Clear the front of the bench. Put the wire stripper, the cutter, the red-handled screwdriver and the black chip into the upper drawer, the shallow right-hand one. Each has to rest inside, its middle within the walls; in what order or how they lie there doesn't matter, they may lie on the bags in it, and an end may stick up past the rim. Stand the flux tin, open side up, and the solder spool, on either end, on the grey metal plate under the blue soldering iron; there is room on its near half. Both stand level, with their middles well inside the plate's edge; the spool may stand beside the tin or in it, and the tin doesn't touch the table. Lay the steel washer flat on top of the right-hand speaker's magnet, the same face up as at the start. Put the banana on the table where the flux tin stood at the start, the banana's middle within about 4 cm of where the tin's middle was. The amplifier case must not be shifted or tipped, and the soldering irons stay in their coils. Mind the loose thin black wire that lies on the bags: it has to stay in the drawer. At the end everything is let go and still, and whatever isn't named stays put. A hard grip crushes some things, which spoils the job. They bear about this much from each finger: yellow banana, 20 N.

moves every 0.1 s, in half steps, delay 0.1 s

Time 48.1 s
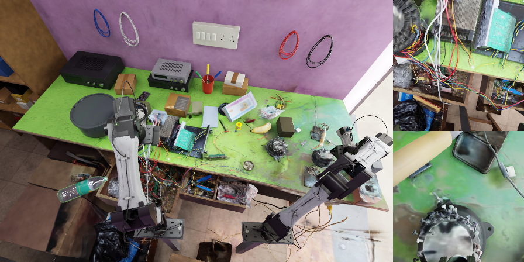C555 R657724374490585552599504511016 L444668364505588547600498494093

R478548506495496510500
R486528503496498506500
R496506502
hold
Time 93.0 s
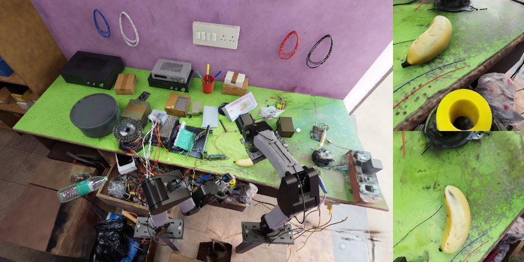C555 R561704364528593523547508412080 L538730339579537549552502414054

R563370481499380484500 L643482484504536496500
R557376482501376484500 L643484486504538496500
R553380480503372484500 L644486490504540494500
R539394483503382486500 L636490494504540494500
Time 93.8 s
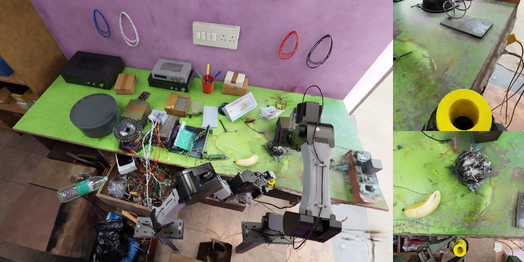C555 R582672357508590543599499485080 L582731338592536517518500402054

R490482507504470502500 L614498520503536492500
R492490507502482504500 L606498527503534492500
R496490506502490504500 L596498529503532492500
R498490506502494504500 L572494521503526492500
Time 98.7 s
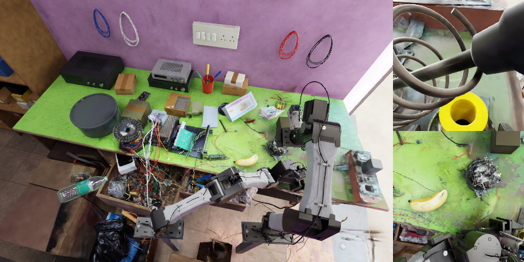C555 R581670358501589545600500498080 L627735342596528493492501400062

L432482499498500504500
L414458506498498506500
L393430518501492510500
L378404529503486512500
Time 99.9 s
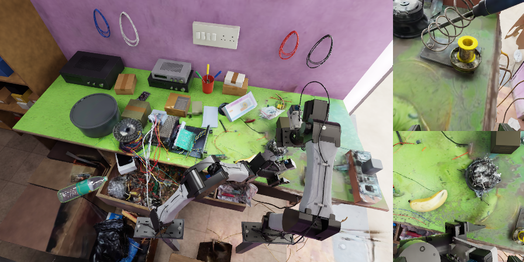C555 R581670358501589545600500498080 L596724345591542499500497400062

L483464509508496497500
L483464509506496498500
L489462509506498496500
L492474507504498496500
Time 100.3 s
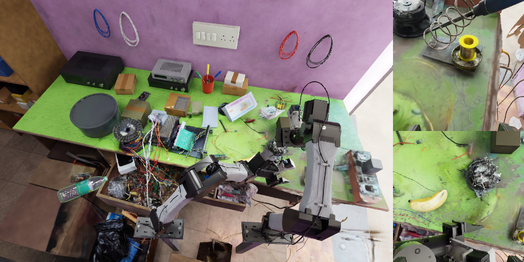C555 R581670358501589545600500498080 L594721345591541501501499400062

L496492502
L498506500
L500506500
L500504500
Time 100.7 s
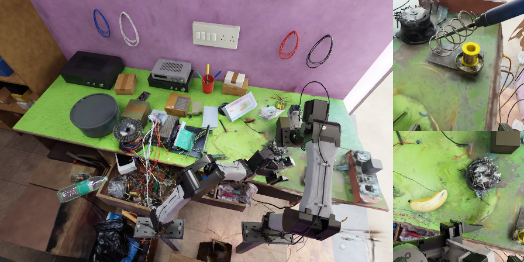C555 R581670358501589545600500498080 L594719346591541501501500400062

L500504500
hold
hold
hold
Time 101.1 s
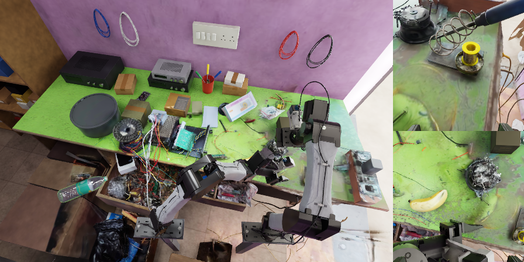C555 R581670358501589545600500498080 L594719346591541501501500400062

hold
L500504500
L500504500
L500504500
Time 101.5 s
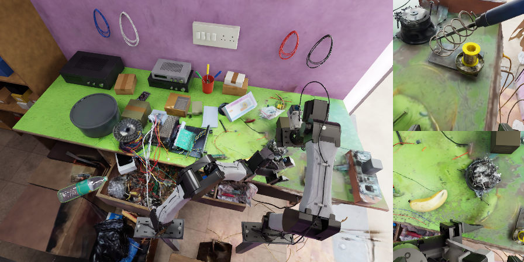C555 R581670358501589545600500498080 L594719346591541501502500400062

L500504500
L500504500
hold
L500504500
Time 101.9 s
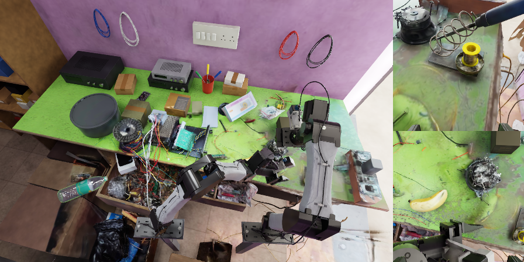C555 R581670358501589545600500498080 L594719346591541501502500400062

L500504500
done
